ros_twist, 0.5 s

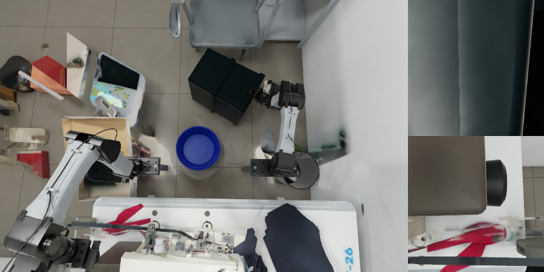R 272 -361 1032, 48 -2 -88, -2 -100 2, 92. L -471 285 424, -53 -55 -64, 32 57 -75, 29. Camera 18 -6 1705, -16 0 -99, -2 100 0

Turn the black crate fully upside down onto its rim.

right_twist: {linear: {x: 0.000, y: 0.000, z: 0.000}, angular: {x: 0.00, y: 0.00, z: 0.00}}
right_gripper: {position: 0.092}
left_twist: {linear: {x: 0.044, y: -0.018, z: 0.030}, angular: {x: 0.02, y: 0.02, z: -0.13}}
left_gripper: {position: 0.019}
